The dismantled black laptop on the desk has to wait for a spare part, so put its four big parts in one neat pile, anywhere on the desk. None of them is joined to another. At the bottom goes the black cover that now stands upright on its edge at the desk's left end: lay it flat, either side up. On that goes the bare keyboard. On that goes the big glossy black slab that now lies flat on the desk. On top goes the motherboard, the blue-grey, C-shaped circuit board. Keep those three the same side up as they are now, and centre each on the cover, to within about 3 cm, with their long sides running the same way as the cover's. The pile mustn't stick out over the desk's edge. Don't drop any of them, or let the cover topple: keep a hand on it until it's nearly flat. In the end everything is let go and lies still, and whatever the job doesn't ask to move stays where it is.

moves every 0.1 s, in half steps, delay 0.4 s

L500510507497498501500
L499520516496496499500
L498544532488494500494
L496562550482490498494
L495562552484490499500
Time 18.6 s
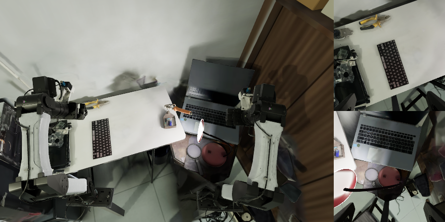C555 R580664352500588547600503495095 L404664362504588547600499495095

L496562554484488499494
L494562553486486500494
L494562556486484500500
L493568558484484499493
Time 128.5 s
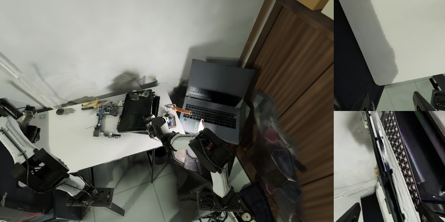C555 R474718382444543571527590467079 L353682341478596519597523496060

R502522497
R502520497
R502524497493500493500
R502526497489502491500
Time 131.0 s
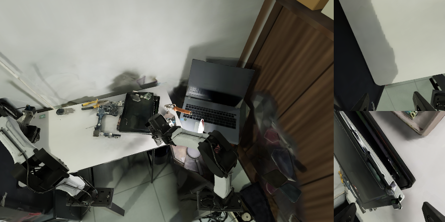C555 R484722368458575552547567442091 L353682341478596519597523496060

R504460446525510516500
R510476463520510510500
R514490475514510504500
R518508488508510498500
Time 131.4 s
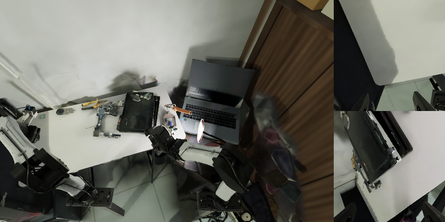C555 R481710352446559560538581455091 L353682341478596519597523496060

R519520493503508495500
R519528493501506491500
R519530493499504490500
R518530490498504489500
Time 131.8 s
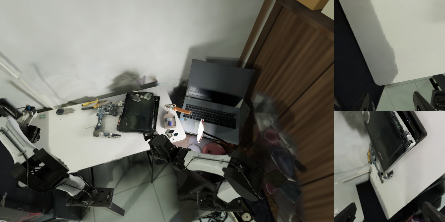C555 R480705349443550566530587461091 L353682341478596519597523496060

R518532490498504489500
R518532490498504489500
R518532490498504489500
R518532490498502489500
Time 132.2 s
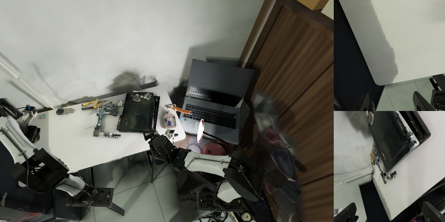C555 R480704349443548567529588461091 L353682341478596519597523496060

R518534490496502488500
R518534490496502488500
R518534490496502488500
R518534490496502488500
R518534490496502488500
R517530489498502489500
R513524492499502490500
R509514494500502493500
R505508496
R504508498
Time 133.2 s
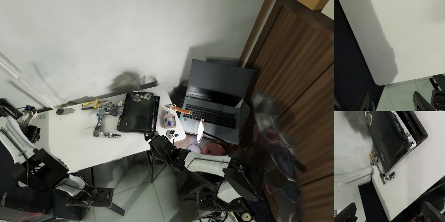C555 R481707348445550567531586460091 L353682341478596519597523496060

R504508498
R502508497
R502508497
R502508497
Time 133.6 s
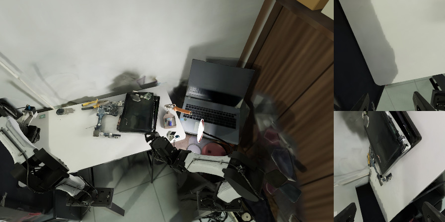C555 R482707348446551567531586460091 L353682341478596519597523496060

R502508497
R502508497
R502506497 L510506511
R504506498 L518512519499498497500
R503504499 L534522539
R503504499 L547534552499494494500
L547538552500492493500
L544540553500490493500
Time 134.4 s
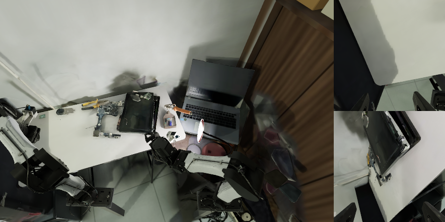C555 R482708348447551567532586460091 L353682342478596520597523495060

L543542555500488493500
L547544559500488493500
L532534542501488496500
L530532541501488496500
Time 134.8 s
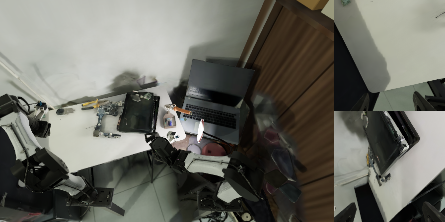C555 R482708348447551567532586460091 L363687351482596520598519494060

L536534547501488496500
L545542558499488494500
L536536543499490494500
L533536541499488494500
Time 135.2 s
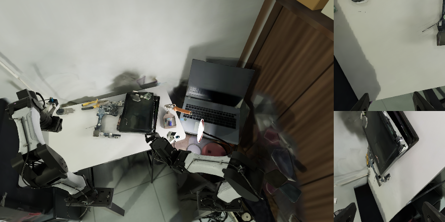C555 R482708348447552567532586460091 L370691359485597520599516496060

L535536545501488496500
L548542558500490493500
L537534546501492496500
L534530546501490496500
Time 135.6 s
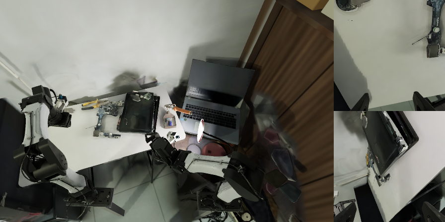C555 R482708348447552567532586460091 L376696366488597519599513497060

L538526551502490497500
L548532562503490495500
L537524553504494498500
L534522553505492496500
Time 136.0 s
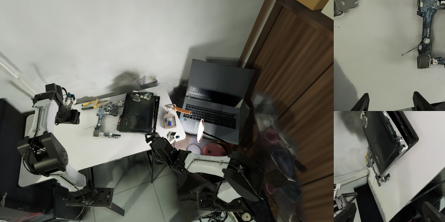C555 R482708348447552567533586460091 L383702373491598518600509499060

L537520557505490496500
L548526569506490494500
L540522552503494495500
L541526551504494493500
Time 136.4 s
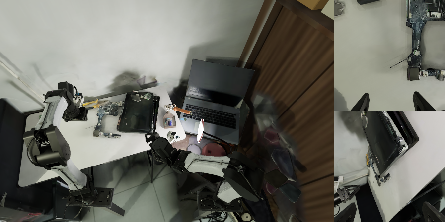C555 R482708348447552567533586460091 L390706380493598517600507499060

L540524552504492493500
L544526560504492493500
L541524551503494495500
L530530534503494495500
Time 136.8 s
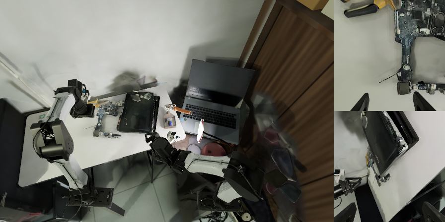C555 R482708348447552567533586460091 L396710388495598517600505501060

L516530523502494497500
L513534520502496497500
L512540515
L512540510
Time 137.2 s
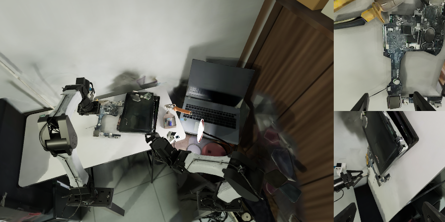C555 R482708348447552567533586460091 L402715395497598518600502503060

L513532506
L511532502
L508532498
L508536495
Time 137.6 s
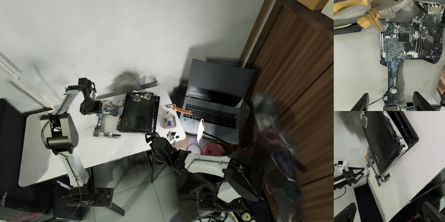C555 R482708348447552567533586460091 L403718398498598520600501504060

L508538495
L507532497
L507526497
L507520497
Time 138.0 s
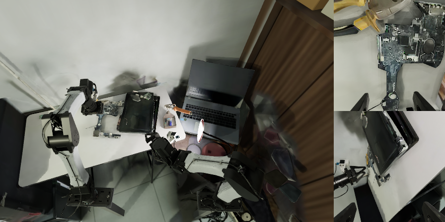C555 R482708348447552567533586460091 L403720398498598520600501504060

L507520497
L508520495
L508520495
L507520493
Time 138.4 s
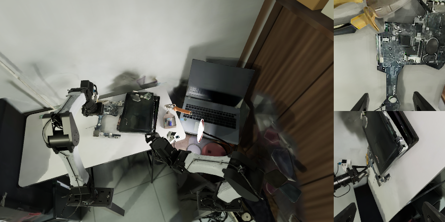C555 R482708348447552567533586460091 L403721398498598520600501504060

L507520493
L507520493
L509518494
L508518495
L506516494
L505514496
L505512496
L505512496
